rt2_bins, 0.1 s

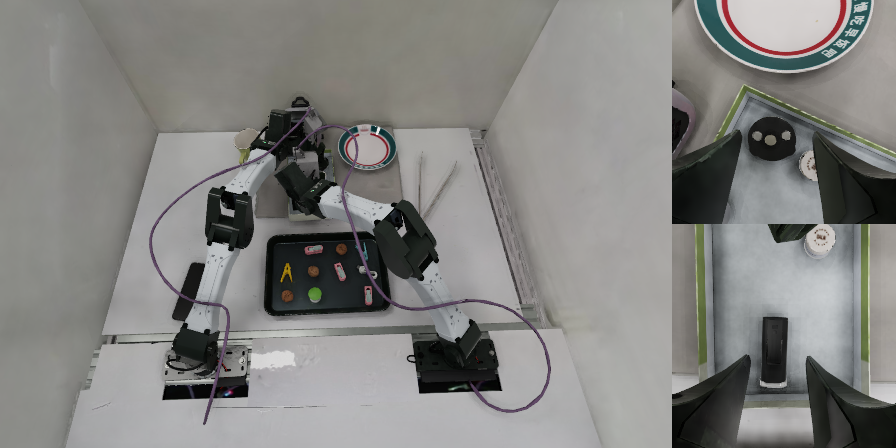R 450 53 70, 74 1 -67, 5 -100 3, 46. L 609 16 70, 39 -80 -46, -89 -45 3, 56. Camera -160 4 969, 50 -2 -87, -3 -100 1

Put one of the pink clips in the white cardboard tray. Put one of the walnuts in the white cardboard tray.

0 118 123 130 128 129 131 120 121 129 137 129 128 132 92
